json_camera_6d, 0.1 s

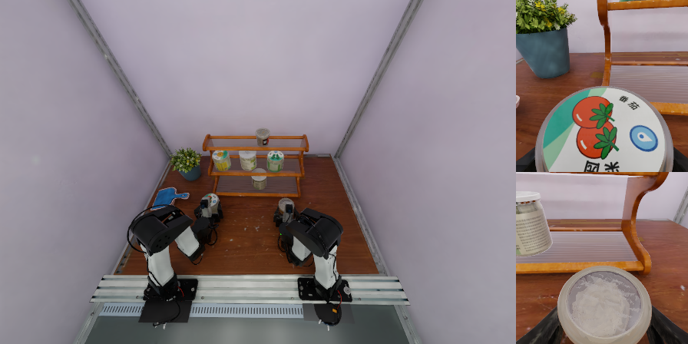R 142 184 804, 10 -64 76, 100 4 -9, 77. L -238 164 816, -6 -65 76, 100 -5 3, 81. Camera 780, -2 -64 -77
{"right": {"position": [0.142, 0.184, 0.804], "rotation": [-0.024, -0.765, -0.644, 0.995, 0.043, -0.088], "gripper": 0.077}, "left": {"position": [-0.238, 0.164, 0.816], "rotation": [-0.020, -0.758, -0.652, 0.998, -0.054, 0.032], "gripper": 0.081}}

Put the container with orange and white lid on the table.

{"right": {"position": [0.142, 0.184, 0.804], "rotation": [-0.024, -0.764, -0.644, 0.995, 0.043, -0.089], "gripper": 0.091}, "left": {"position": [-0.238, 0.165, 0.816], "rotation": [-0.021, -0.758, -0.652, 0.998, -0.055, 0.031], "gripper": 0.091}}
